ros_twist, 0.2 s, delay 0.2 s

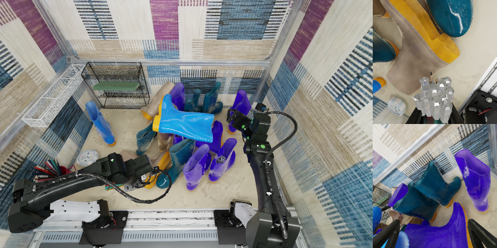R 377 -319 320, 96 13 -26, -4 -82 -57, 93. L 138 152 164, 32 5 -95, -91 -27 -32, 28. Camera -133 -68 868, 64 -1 -77, -1 -100 1

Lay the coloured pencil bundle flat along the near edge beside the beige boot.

right_twist: {linear: {x: 0.000, y: 0.000, z: 0.000}, angular: {x: 0.00, y: 0.00, z: 0.00}}
right_gripper: {position: 0.093}
left_twist: {linear: {x: -0.076, y: -0.052, z: -0.109}, angular: {x: 0.19, y: 0.28, z: -0.14}}
left_gripper: {position: 0.021}
